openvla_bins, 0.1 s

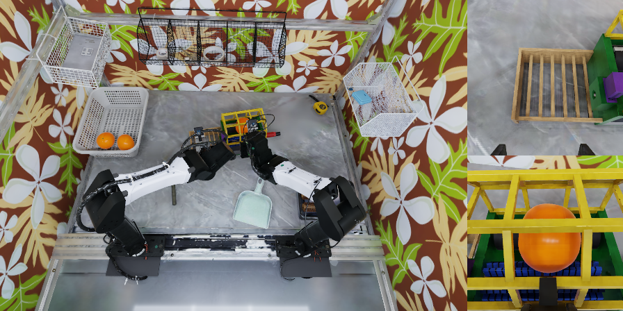R 59 -66 994, -18 -49 85, 98 -15 12, 23. L -114 -19 938, -17 -37 91, 98 -17 12, 48. Camera 981, 2 -49 -87

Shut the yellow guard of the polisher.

128 125 127 128 129 128 54 128 128 128 128 128 128 131
